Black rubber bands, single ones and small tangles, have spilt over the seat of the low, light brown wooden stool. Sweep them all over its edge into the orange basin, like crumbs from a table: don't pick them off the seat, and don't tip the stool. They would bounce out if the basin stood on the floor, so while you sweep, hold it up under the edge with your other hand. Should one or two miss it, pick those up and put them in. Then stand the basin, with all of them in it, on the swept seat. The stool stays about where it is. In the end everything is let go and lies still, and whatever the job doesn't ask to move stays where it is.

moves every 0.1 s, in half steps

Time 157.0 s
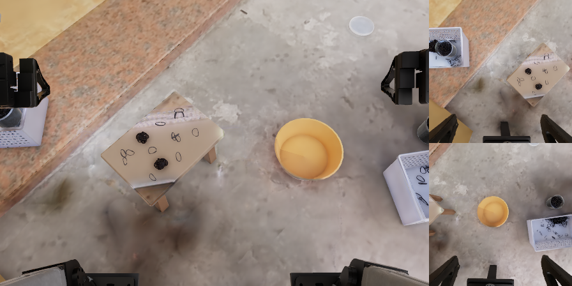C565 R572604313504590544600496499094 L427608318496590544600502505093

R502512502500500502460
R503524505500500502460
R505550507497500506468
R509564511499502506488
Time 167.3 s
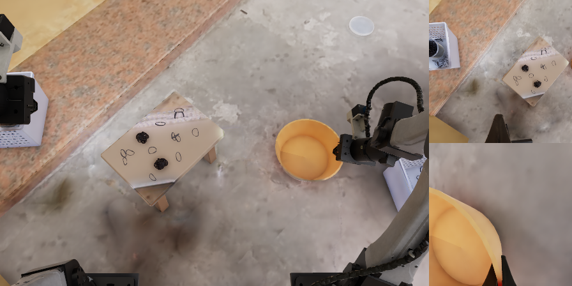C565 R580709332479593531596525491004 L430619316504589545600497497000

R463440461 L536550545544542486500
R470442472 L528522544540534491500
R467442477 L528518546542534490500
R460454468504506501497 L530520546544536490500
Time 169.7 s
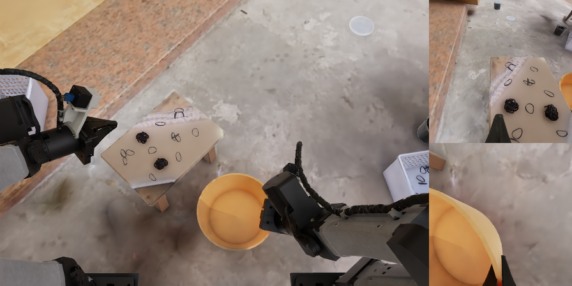C565 R529695286485594529596521484004 L448660329565545561571492430000

R466486471506522503497 L517512508526524489500
R467484479508528503497 L517514506523518493500
R460480484508528503497 L515518506521514495500
R454478484510522503497 L515524506515512496500
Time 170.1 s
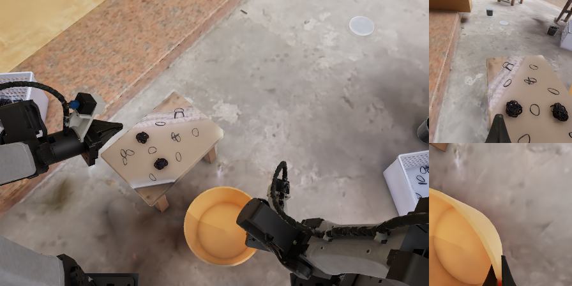C565 R522695278486595530596520480004 L449666330570540559566495425000

R454480496508522503497 L512526504511508495500
R465484503508522501497 L508520501512506498500
R477486509508518501497 L510512499511506495500
R478484515508514501497 L510504499507506495500
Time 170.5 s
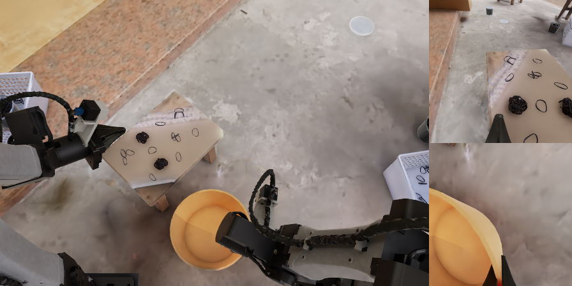C565 R515694276488594531595521475004 L449670331570539560566497425000

R479484521508512501498 L508496499507506495500
R475486521508508499498 L508494497505506495500
R475484521508506501498 L511494495505506495500
R483486518508506501497 L511496495503506494500
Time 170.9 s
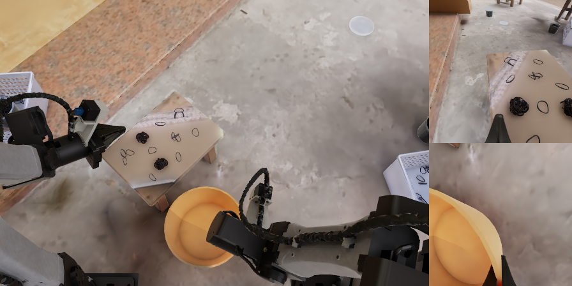C565 R512694277488594531594520473004 L449670331571537560565499424000

R487486518508506501497 L509498495501506496500
R485486518508504499497 L507500495
R481486520508504499498 L505500497
R477484521510504501497
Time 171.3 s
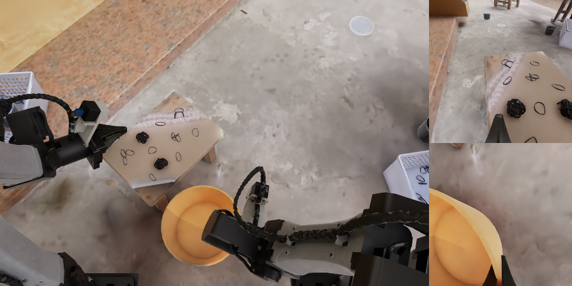C565 R510693278489594531594520473004 L450669330573535559564498423000

R485486520508504501497
R492486517508504501498
R496488516508504501498
R496488516508504501498
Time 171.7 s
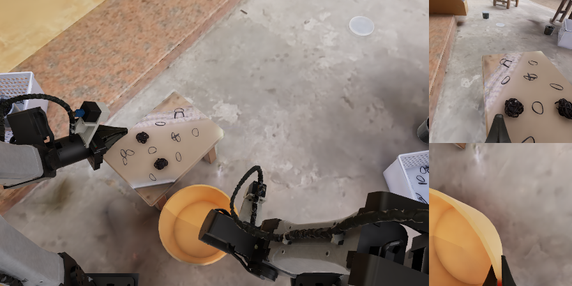C565 R509693278489594531594520473004 L450670330573536558563497423000

R496488516508504501498 L497498504
R496488518508504501497 L497498504
R496488516508502501498 L497498504
R496490512506502501497
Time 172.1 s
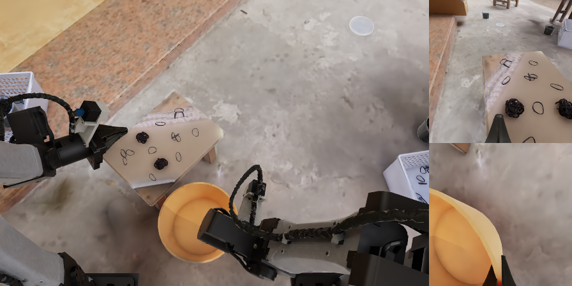C565 R508693279489594533594521472004 L450670330573536558563497423000

R499494508
R497494504
R498496502
R498496502
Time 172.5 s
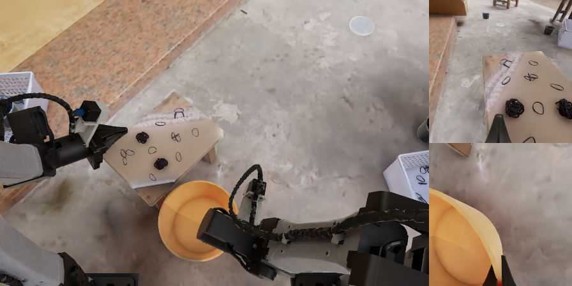C565 R508692280490593534594521472004 L450670330573536558563497423000

R498496502
hold
R496498499
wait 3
R495498503 L498510502
R493498509 L498520502
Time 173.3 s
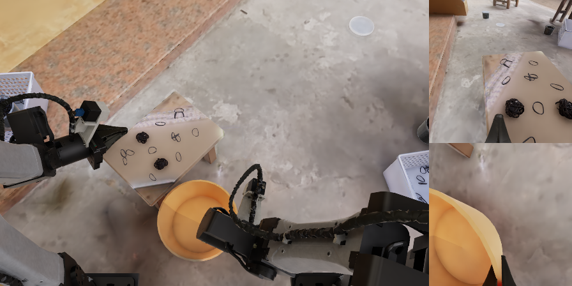C565 R508692280489593535594522472004 L450670330573536558563497423000

R490498513 L498532502
R492500517 L498538502
R499504510 L503538492496500499500
R504510503 L508538483490500497500
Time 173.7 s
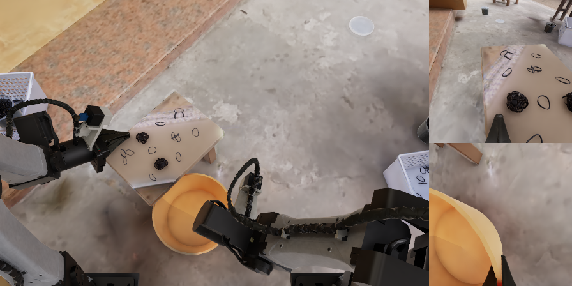C565 R505690283487592536593524472004 L450675330573537557563495423000

R507514495495498495497 L519524478492500499500
R509514495495498495498 L530518472496500499500
R509514495495498495497 L539518465494500501500
R507514495495498495497 L546518462490500499500
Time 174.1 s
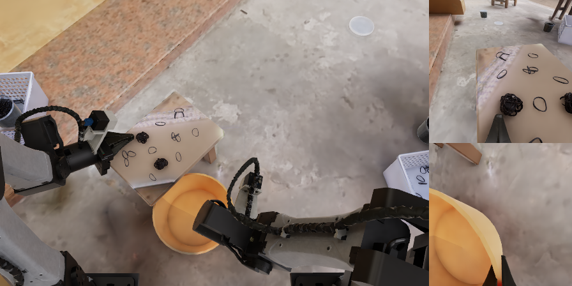C565 R506690283488592536593523472004 L453676329574535558562499421000

R505512495497498495497 L546518462486500498500
R503508494 L544518460484498498500
R501504496 L544518458482498498500
L545518454482498498500
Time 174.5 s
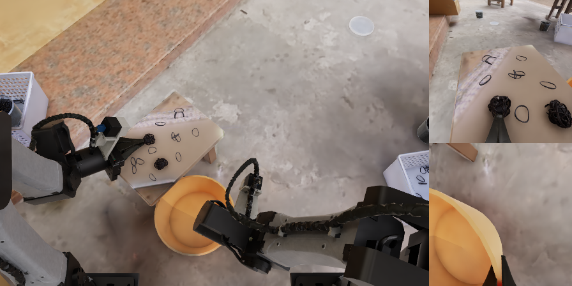C565 R506691282489593535594522472004 L460676325575535557560500420000

L542518455484498498500
L538518457484498498500
L538518457484498498500
L536518457484498498500
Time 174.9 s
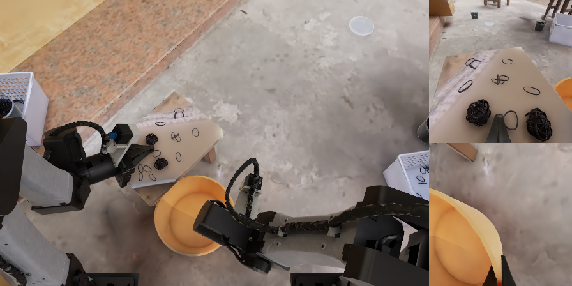C565 R506691282489593535594521472004 L466676321576535555559501419000

L537516455484498498500
L535516454486500498500
L535516454486500500500
L535516454486500500500
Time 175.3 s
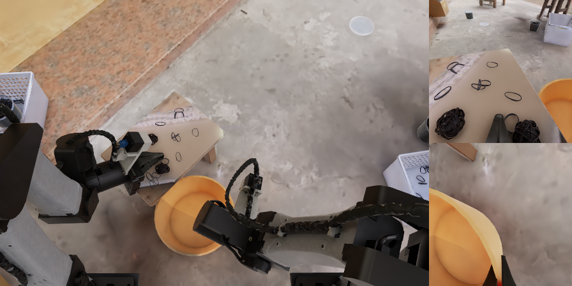C565 R506691282489593535594521472004 L471676317577535554557501418000

L533516454484500500500
L531516454486498500500
L529516453486498500500
L529516453486500500500
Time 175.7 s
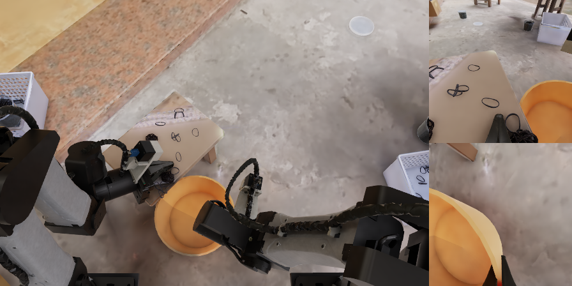C565 R506691282489593535594521472004 L477676311578536551555500416000

L526516455486500500500
L524516457488500500500
L522516457488500500500
L522516457488500500500
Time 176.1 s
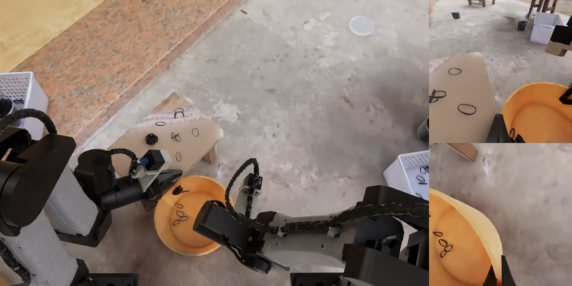C565 R506691282489593535594522472004 L482676306580536548552500414000

L524508461494500501500
L523498467498498502500
L517468482
L508440497496494499500
